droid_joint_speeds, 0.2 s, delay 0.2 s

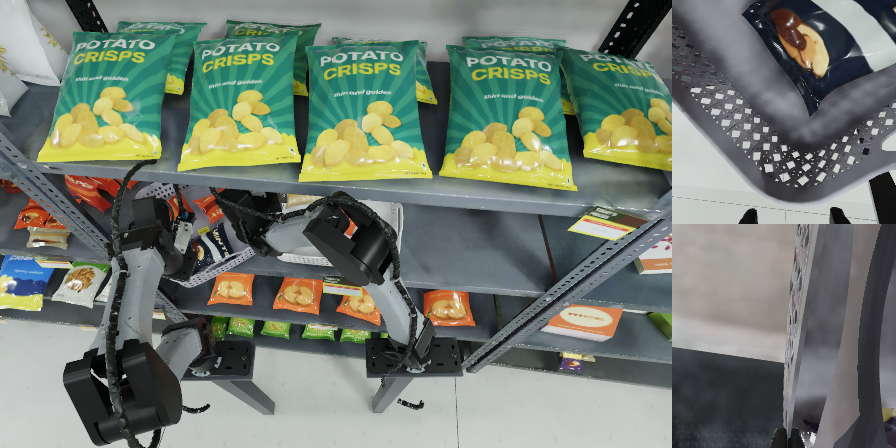R joints 57 119 71 25 58 12, 399 112 163, 98 -6 -20, -4 -99 12, 3. L joints 15 53 39 -56 -8 28, 181 301 116, 29 21 -93, -16 -95 -26, 35. Camera -197 -61 865, 55 0 -84, -1 -100 -1

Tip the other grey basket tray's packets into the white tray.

[-0.03, 0.29, -0.02, 1.02, -0.09, -0.51, 1.00, 0.00, 0.00, 0.00, 0.00, 0.00, 0.00, 0.61]
